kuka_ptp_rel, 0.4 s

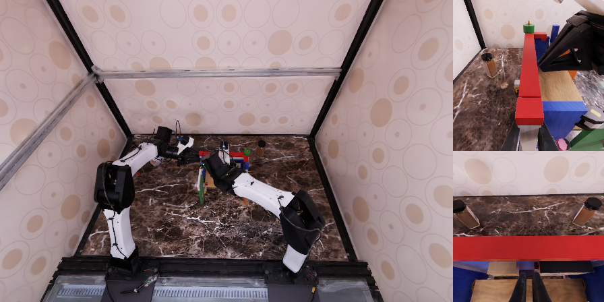R joints 47 99 76 -22 38 33, 387 -44 196, 83 -2 -56, -4 -100 -2, 6. L joints -10 120 95 -38 73 62, 422 72 192, -2 -96 -27, -100 2 0, 20. Camera -121 -72 885, 64 2 -77, 2 -100 -1

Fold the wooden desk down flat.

R: PTP_REL {A1 -0.62, A2 0.61, A3 0.00, A4 0.70, A5 -0.35, A6 -0.37}
R: GRIP(4.5)
L: GRIP(0.0)
